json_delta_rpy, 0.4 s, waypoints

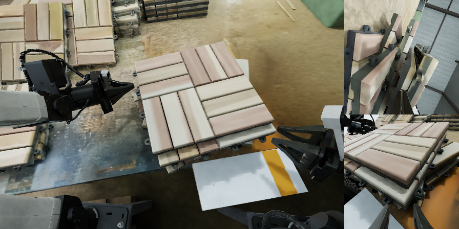R 199 -203 111, 54 78 -32, 79 -60 -13, 34. L 340 171 109, 45 -87 -20, 36 -3 93, 1. Camera 72 15 453, 46 8 -89, 5 -100 -6

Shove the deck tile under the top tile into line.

{"right": {"position": {"x": 5.9, "y": 7.5, "z": 1.8}, "rotation": {"roll": -2.6, "pitch": -3.1, "yaw": 4.2}, "grip": 0.35}, "left": {"position": {"x": 1.9, "y": -7.3, "z": -2.0}, "rotation": {"roll": 1.5, "pitch": -0.9, "yaw": -0.3}, "grip": 0.02}}
